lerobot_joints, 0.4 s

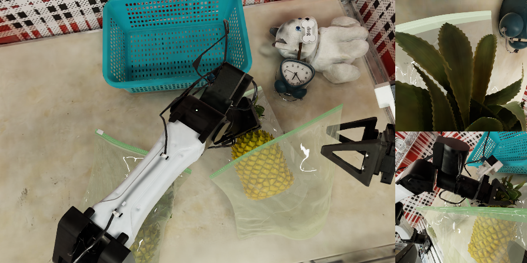R joints -24 70 57 -58 -72 -24, 272 -251 253, 49 82 -29, 48 -53 -70, 95. L joints -46 141 128 -47 16 -57, 385 -152 86, 14 -53 -84, 8 -83 54, 52. Camera 156 -4 754, 33 -5 -94, -19 -98 -1
{"right_j1.pos": -24.1, "right_j2.pos": 70.1, "right_j3.pos": 56.7, "right_j4.pos": -57.7, "right_j5.pos": -71.9, "right_j6.pos": -24.0, "right_grip.pos": 100, "left_j1.pos": -45.8, "left_j2.pos": 141.4, "left_j3.pos": 128.3, "left_j4.pos": -47.2, "left_j5.pos": 15.7, "left_j6.pos": -57.1, "left_grip.pos": 55}

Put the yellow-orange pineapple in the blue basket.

{"right_j1.pos": -24.1, "right_j2.pos": 70.1, "right_j3.pos": 56.7, "right_j4.pos": -57.7, "right_j5.pos": -71.9, "right_j6.pos": -24.0, "right_grip.pos": 100, "left_j1.pos": -44.0, "left_j2.pos": 133.0, "left_j3.pos": 128.0, "left_j4.pos": -47.9, "left_j5.pos": 6.9, "left_j6.pos": -49.4, "left_grip.pos": 12}
